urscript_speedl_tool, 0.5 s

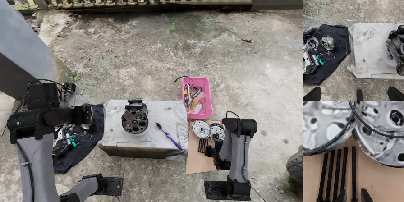R 373 1050 173, 6 88 47, 99 1 -16, 21. L -300 558 231, 1 89 46, 100 0 -2, 92. Camera 1106, -2 89 45, 100 2 0

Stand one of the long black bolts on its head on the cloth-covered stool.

speedl(in_tool([-0.027, 0.007, 0.045, -0.02, -0.06, -0.08]), a=5) # right
rq_move(199) # right
speedl(in_tool([0.011, 0.016, 0.000, -0.03, 0.03, 0.02]), a=5) # left
rq_move(0) # left
